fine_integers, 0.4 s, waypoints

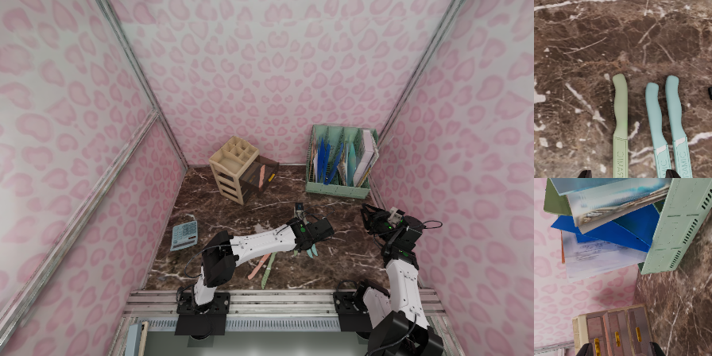R 297 -345 213, 93 26 -26, -25 -7 -97, 33. L 245 -75 146, 59 -4 -81, 0 -100 5, 44. Camera -93 40 898, 63 2 -77, 0 -100 -2
29726,-34457,21286,-15391,11665,-8917,3342,24479,-7513,14577,29436,146,9632,4392

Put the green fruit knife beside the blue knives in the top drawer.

29658,-34422,21296,-15394,11650,-8907,3396,23039,-7001,12257,30203,-57,9690,4484
